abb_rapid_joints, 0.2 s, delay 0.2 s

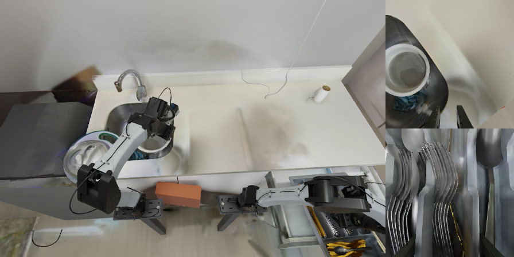R joints -108 128 100 -69 -17 -111, -75 -625 221, 32 1 -95, 4 -100 0, 62. L joints -24 76 66 -51 6 10, 290 80 365, 39 -29 -87, -58 -81 0, 20. Camera -196 -1 1122, 55 -3 -84, -5 -100 0
T_ROB_R: MoveAbsJ [-107.8,127.6,99.8,-68.8,-17.5,-111.1], vmax, fine, tool0;
T_ROB_R: g_MoveTo 62.2;
T_ROB_L: MoveAbsJ [-24.2,76.2,65.8,-50.8,6.0,9.8], vmax, fine, tool0;
T_ROB_L: g_MoveTo 20.0;

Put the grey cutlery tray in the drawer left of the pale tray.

T_ROB_R: MoveAbsJ [-107.3,125.8,96.6,-66.8,-18.1,-109.3], vmax, fine, tool0;
T_ROB_R: g_MoveTo 21.7;
T_ROB_L: g_MoveTo 20.6;
